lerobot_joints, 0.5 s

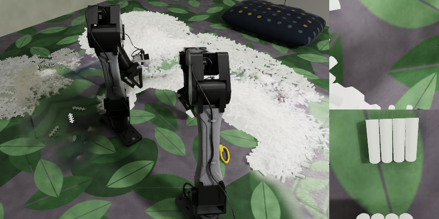R joints 55 122 97 -65 6 57, 247 94 48, 8 -6 -100, -5 -100 6, 40. L joints 57 86 53 -71 25 53, 153 341 73, 21 -44 -87, 7 -88 46, 53. Camera -292 -412 733, 46 58 -68, 78 -62 0
{"right_j1.pos": 54.8, "right_j2.pos": 121.9, "right_j3.pos": 97.3, "right_j4.pos": -65.0, "right_j5.pos": 6.1, "right_j6.pos": 57.3, "right_grip.pos": 43, "left_j1.pos": 56.5, "left_j2.pos": 86.3, "left_j3.pos": 52.5, "left_j4.pos": -71.5, "left_j5.pos": 25.2, "left_j6.pos": 53.4, "left_grip.pos": 58}

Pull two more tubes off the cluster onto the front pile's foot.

{"right_j1.pos": 51.6, "right_j2.pos": 120.8, "right_j3.pos": 89.9, "right_j4.pos": -54.8, "right_j5.pos": 5.3, "right_j6.pos": 51.6, "right_grip.pos": 0, "left_j1.pos": 83.1, "left_j2.pos": 57.3, "left_j3.pos": 38.8, "left_j4.pos": -65.5, "left_j5.pos": 8.8, "left_j6.pos": 50.6, "left_grip.pos": 14}
